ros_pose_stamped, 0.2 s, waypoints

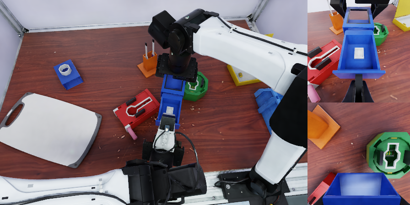R 349 -97 117, 22 -6 -97, -28 -96 -1, 72. L 159 -42 117, 83 -26 -49, -28 -96 2, 10. Camera 10 11 617, 44 -5 -90, -9 -100 0
right_pose: {position: {x: 0.3492, y: -0.0966, z: 0.1166}, orientation: {x: 0.983, y: -0.143, z: 0.113, w: 0.013}}
right_gripper: {position: 0.0717}
left_pose: {position: {x: 0.1592, y: -0.0420, z: 0.1167}, orientation: {x: 0.855, y: -0.120, z: 0.498, w: 0.080}}
left_gripper: {position: 0.0098}

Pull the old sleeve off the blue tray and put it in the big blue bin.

right_pose: {position: {x: 0.3610, y: -0.0980, z: 0.1109}, orientation: {x: 0.982, y: -0.142, z: 0.123, w: 0.022}}
right_gripper: {position: 0.0612}
left_pose: {position: {x: 0.1534, y: -0.0345, z: 0.1153}, orientation: {x: 0.857, y: -0.125, z: 0.494, w: 0.081}}
left_gripper: {position: 0.0014}
